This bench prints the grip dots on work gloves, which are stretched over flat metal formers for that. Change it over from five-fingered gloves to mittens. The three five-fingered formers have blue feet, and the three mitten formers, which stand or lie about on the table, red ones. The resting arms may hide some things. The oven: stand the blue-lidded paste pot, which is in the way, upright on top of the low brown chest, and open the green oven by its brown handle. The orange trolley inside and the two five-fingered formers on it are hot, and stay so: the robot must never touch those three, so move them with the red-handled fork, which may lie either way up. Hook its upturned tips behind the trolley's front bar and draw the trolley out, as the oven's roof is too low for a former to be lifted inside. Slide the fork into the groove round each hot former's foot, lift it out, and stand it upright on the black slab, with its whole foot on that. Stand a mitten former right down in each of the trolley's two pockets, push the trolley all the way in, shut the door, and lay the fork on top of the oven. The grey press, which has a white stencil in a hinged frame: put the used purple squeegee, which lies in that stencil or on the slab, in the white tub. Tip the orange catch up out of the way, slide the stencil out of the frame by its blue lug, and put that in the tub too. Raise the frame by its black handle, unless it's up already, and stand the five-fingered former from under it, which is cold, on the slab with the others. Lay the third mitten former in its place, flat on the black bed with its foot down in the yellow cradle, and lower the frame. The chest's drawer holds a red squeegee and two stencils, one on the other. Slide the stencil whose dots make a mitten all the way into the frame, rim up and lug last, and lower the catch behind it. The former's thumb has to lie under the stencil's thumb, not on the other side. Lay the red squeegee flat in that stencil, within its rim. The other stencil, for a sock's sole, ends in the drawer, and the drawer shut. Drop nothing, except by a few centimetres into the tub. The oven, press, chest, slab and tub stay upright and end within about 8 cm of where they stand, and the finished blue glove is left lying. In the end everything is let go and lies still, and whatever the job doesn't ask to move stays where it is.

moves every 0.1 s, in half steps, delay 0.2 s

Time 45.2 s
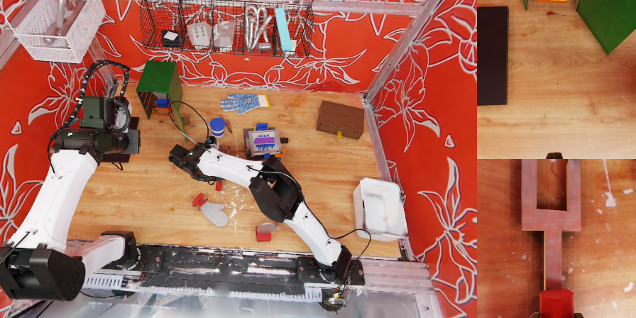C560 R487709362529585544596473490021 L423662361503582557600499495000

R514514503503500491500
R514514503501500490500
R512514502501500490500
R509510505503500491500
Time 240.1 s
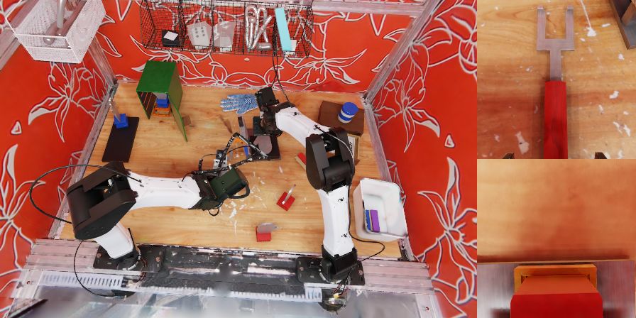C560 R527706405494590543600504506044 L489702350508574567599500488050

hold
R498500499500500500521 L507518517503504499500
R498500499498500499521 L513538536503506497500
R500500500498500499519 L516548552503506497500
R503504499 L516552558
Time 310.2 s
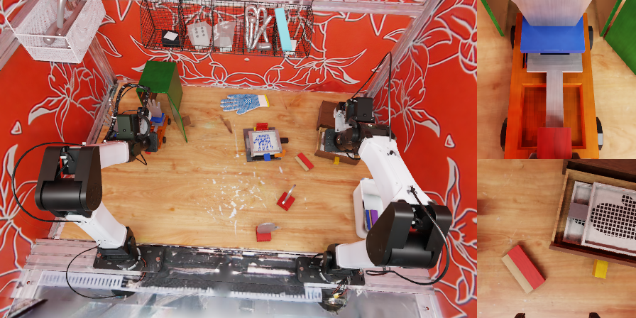C560 R579675369503587550600500494040 L423702393507573568600498491020

L496502499497500501490
L496498501499498502490
L496498501
L496498501
L496498501
hold
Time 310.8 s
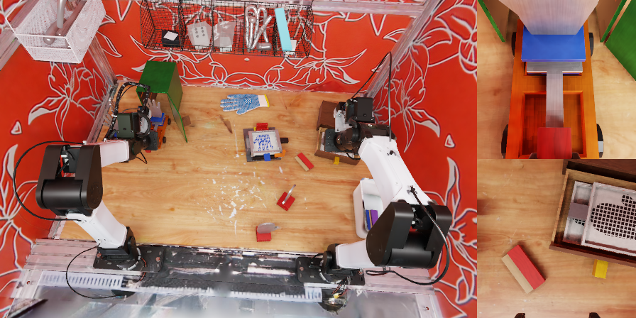C560 R579675369503587550600500494040 L423702394507573568600498491020

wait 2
L498488495496500501490
L498478489494500500490
L498472487494500500490
L498464487
L498454487496502501490
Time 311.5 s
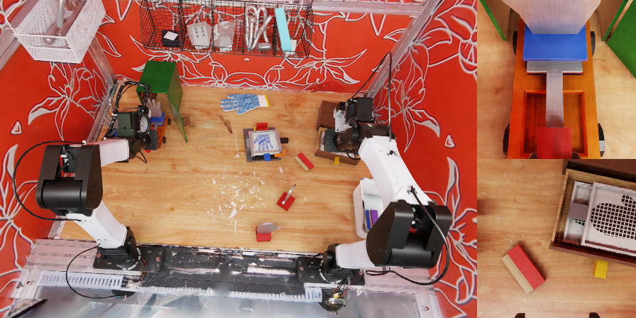C560 R579675369503587550600500494040 L422702393507574567600499492020

L499450485
L494428494502502501490
L491408501510500501490
L491416507512500502490
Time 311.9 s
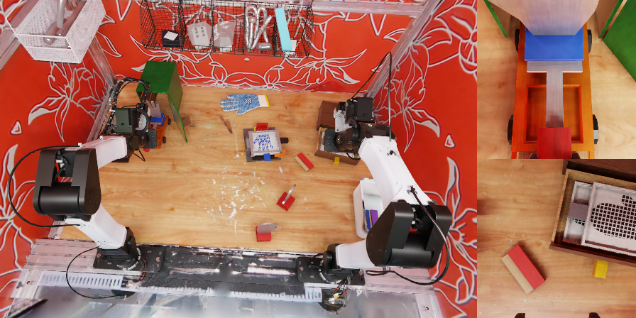C560 R579675369503587550600500494040 L422698392507577564600498492020

L493434508512500502490
L496466505508500501490
L501486503
L502490505504500499490
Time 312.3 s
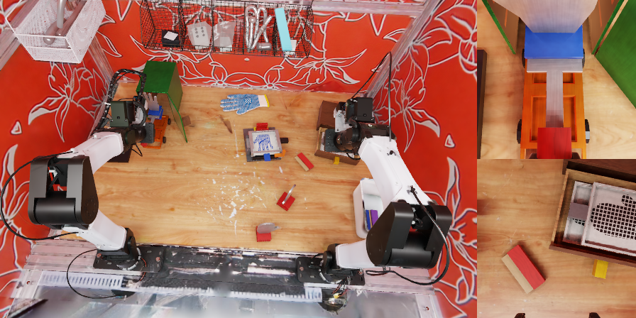C560 R579675369503587550600500494040 L422690392507575566600499492020

L502490505
L500490506
L500490506
L500490506
L500490506
L500490506
L500490506
L501490504
L501490504
L499492502
L499492502
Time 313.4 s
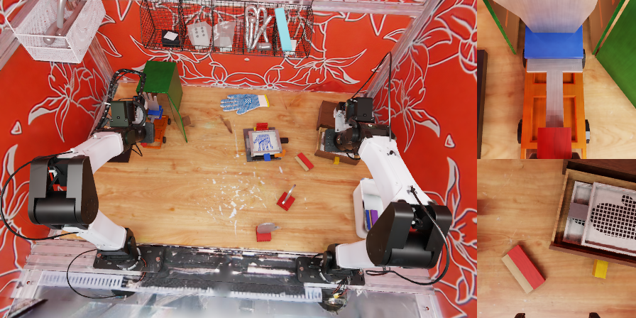C560 R579675369503587550600500494040 L422690393506574566600499492020

L499492502
L499494502
L499492502
L499494502
L499494502
L499494502
L499494502
L499494502
L499478504504502499490
L500462506506500500490
L494462481506500500490
L488464456506500500490
L481476426
L476502405498498499490
L475518413494498500490
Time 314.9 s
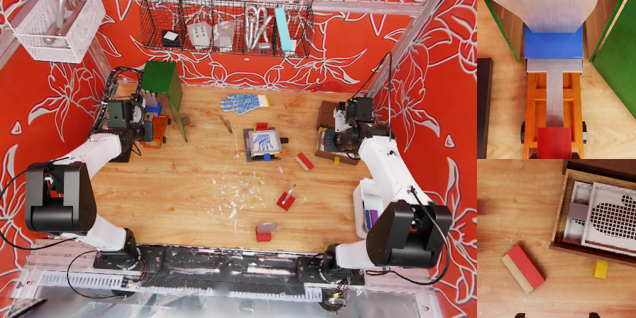C560 R579675369503587550600500494040 L422685391506571570600499492020

L474526415492500499490
L474524415492500499490
L477522420494502500490
L471520420496502501490
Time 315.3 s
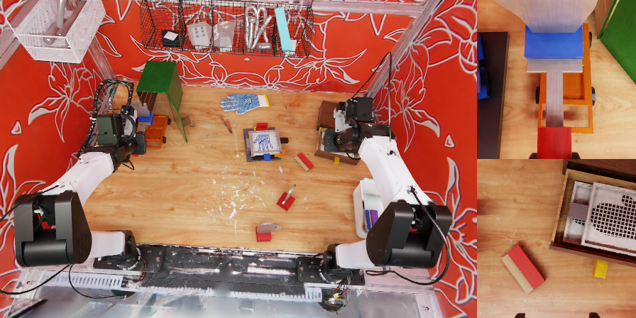C560 R579675369503587550600500494040 L418685380504571571600499495020

L464522422
L468522432496504499490
L460522444498502499490
L452520454500500500490
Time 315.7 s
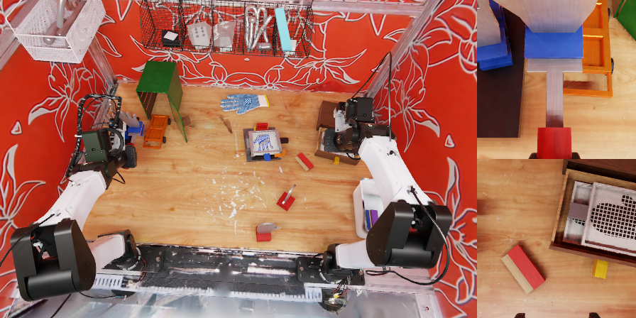C560 R579675369503587550600500494040 L410687367500570571600500500020

L452520462
L448516486502498501490
L448512510504500501490
L444512521504498501490
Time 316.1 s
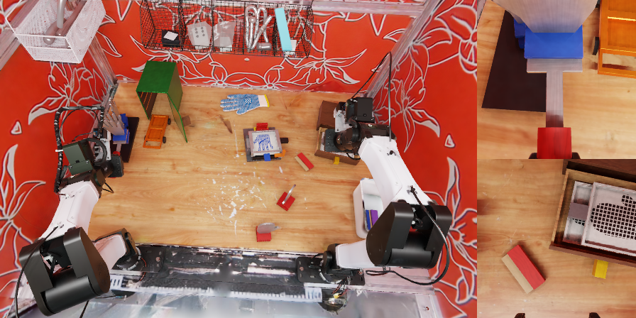C560 R579675369503587550600500494040 L400688361495570572600501506020

L455524520503498499490
L468526521
L485530518506504500490
L496538511504506499490
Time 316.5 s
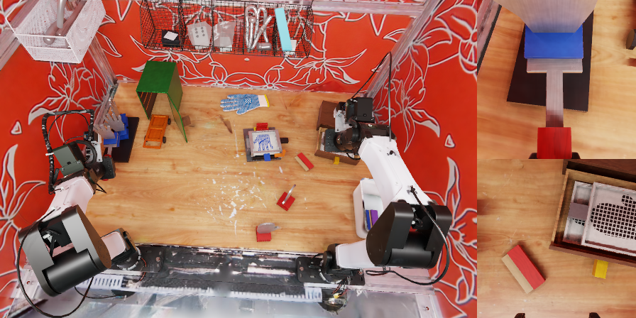C560 R579675369503587550600500494040 L391694361492571570599501511020

L506542500501506496490
L510542495499506496490
L512540489496506494490
L513538486494504494490
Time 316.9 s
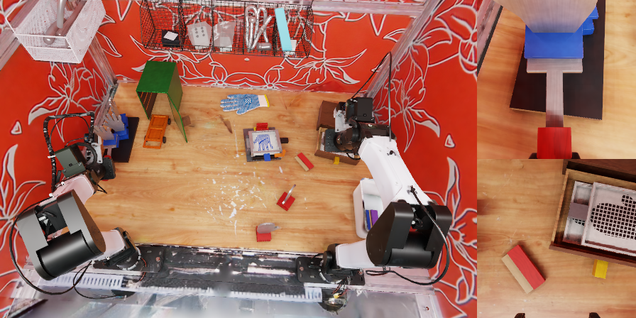C560 R579675369503587550600500494040 L389698363491571570599501512020

L515538482492504493490
L512532483494504494490
L512532483494504494490
L512530485494504494490
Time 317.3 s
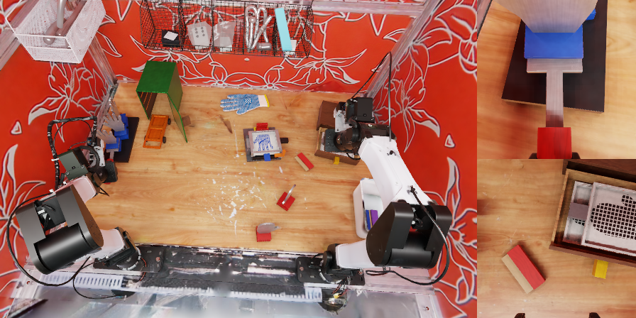C560 R579675369503587550600500494040 L390703362492572569599500512020

L512530485494504494490
L512526485494504494490
L512526485494504494490
L510518489496502494490
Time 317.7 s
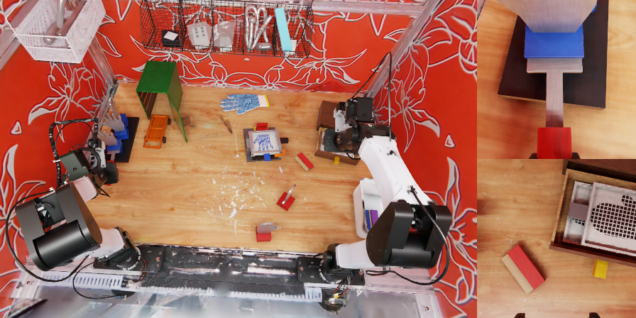C560 R579675369503587550600500494040 L390704362492573568599500512020

L506512494497500497490
L506512494
L505512491
L506514489495500496490
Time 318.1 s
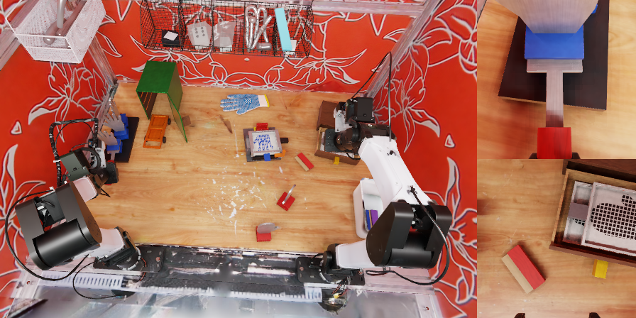C560 R579675369503587550600500494040 L390704362492572569599500512020

L506514489495500496490
L506514489495500496490
L506514489495500496490
L506514489495500496490
L506514489495500496490
L505514491495500496490
L505514491495502496490
L507512492495502496490
L506510494
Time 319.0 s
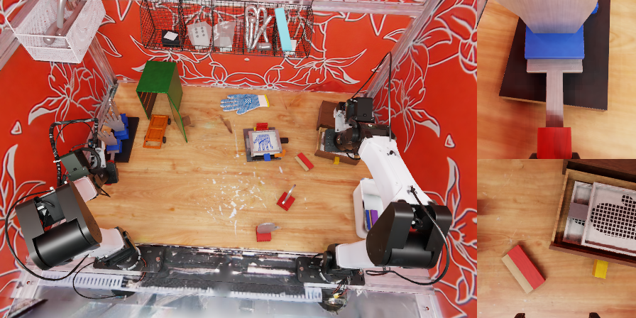C560 R579675369503587550600500494040 L390705362492572569599500512020

L506510494
L506510494
L506510494
L506508494
L506508494
L506508494
L506508494
L506508494
L506508496
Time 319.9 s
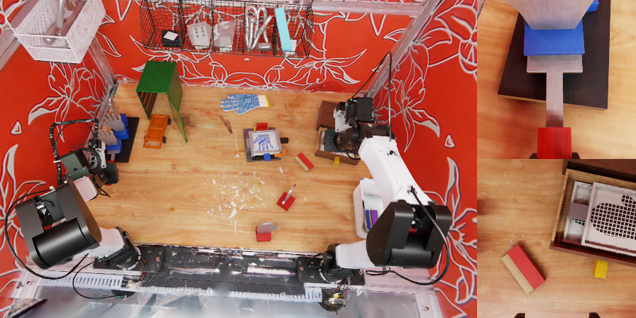C560 R579675369503587550600500494040 L390705362492573568599500512020

L506506496
L506506496
L506504496
L506504496
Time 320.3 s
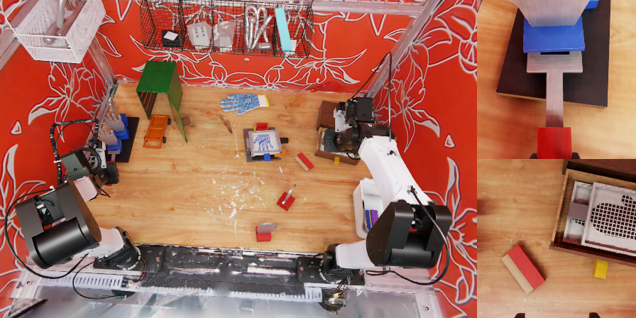C560 R579675369503587550600500494040 L390705362492573568599500512020

L506504496
L506504496
L506504496
L505504498
L503504497
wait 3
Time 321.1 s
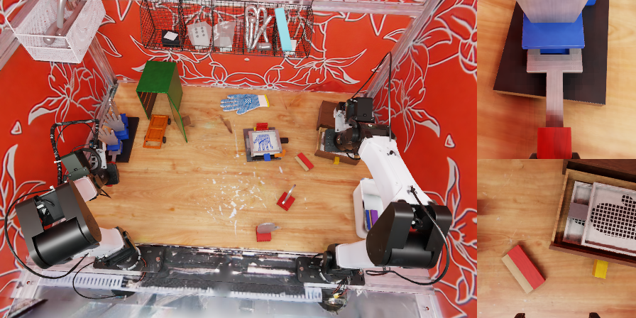C560 R579675369503587550600500494040 L391706361493574567599499511020

hold
L501496498504500501490
L499492496506502502490
L501494492506502502490
L501494492506502502490
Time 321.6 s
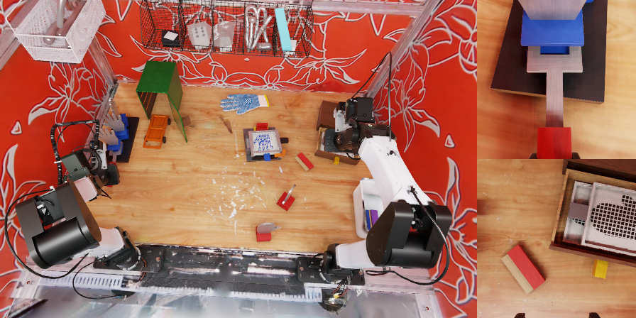C560 R579675369503587550600500494040 L391706361494574567599499511020

L503498484504502501490
L507502481500502500490
L508504477
L507504481
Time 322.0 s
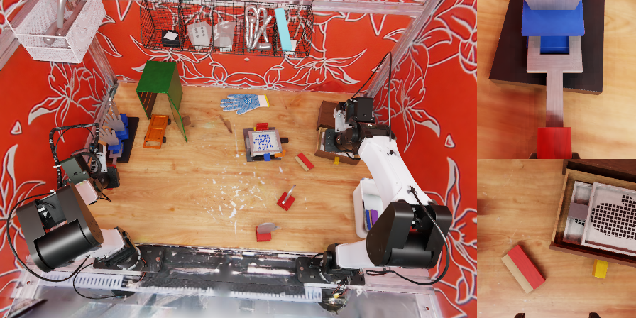C560 R579675369503587550600500494040 L392707359494573568599498510020

L505502480
L503502480
L503500478498498499490
L503500480
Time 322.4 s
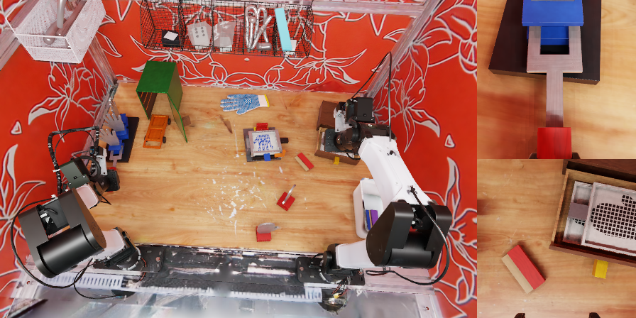C560 R579675369503587550600500494040 L392707356495573569600498509020

L501500485
L499500491
L496500499
L492498504499494502490
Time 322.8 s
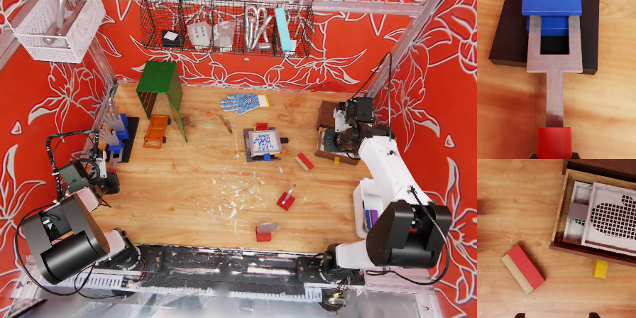C560 R579675369503587550600500494040 L392707354495573569600498509020

L492498504
L493498502
L491498501499494502490
L491498501499494502490
L491498501499494502490
L491498501
L491498501
L491498501
L491498501
L493498502
L495498502
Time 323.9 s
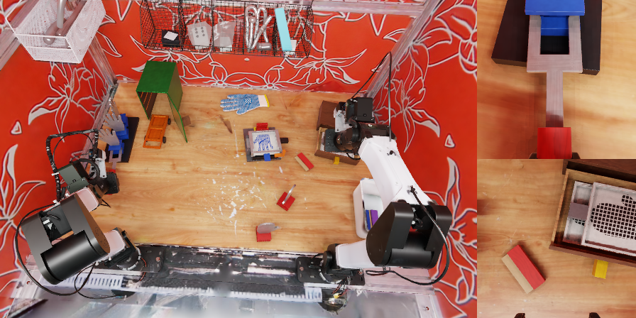C560 R579675369503587550600500494040 L392707354494573568599498511020

L497498503
L497498503
L497498503
L497498503
L497498503
L497498503
L497498503
L499498502
L499498502
L503500492498502499490
L508504484
L511504481496504499490
L512506477
L515506469496504499490
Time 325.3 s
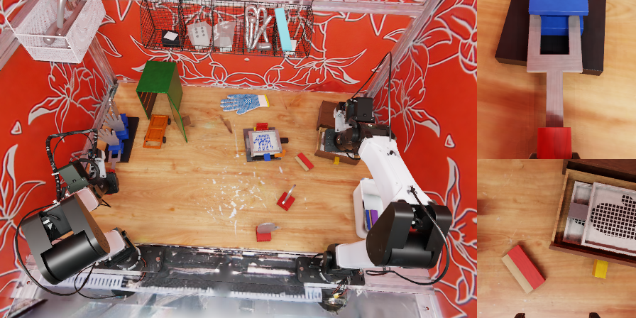C560 R579675369503587550600500494040 L392707354493573568599498512020

L516508465497506497490
L517508468497506497490
L515506474497506497490
L515502475499506497490
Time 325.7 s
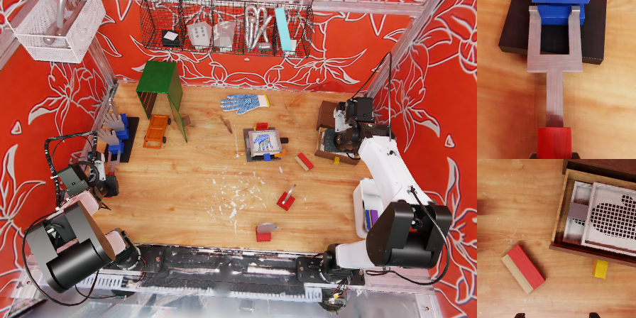C560 R579675369503587550600500494040 L392707351492573568599499513020

L512498477503504499490
L512496485504506499490
L513498492505508498490
L511498499503508499490
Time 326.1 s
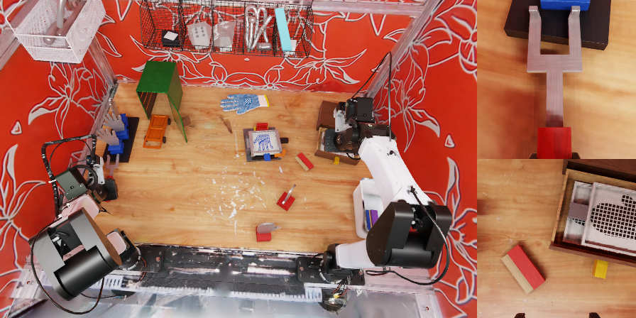C560 R579675369503587550600500494040 L392707347491574566599499515020

L507496505504506499490
L509496505504506499490
L509496505504506499490
L507496505504506499490
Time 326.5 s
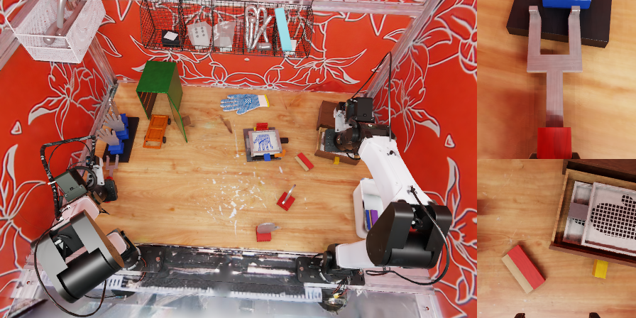C560 R579675369503587550600500494040 L391707347491574566599499515020

L507496505504506499490
L507496505504506499490
L509496505504506499490
L509496505504506499490
L507496505504506499490
L507496505504506499490
L507496505504506499490
L509496505504506499490
L509496505504506499490
L507496505504506499490
L517494489496502494490
L526494473489498490490
L541464468489498490490
L548432470494498492490
L574402500503510499490
L598394521506518502490
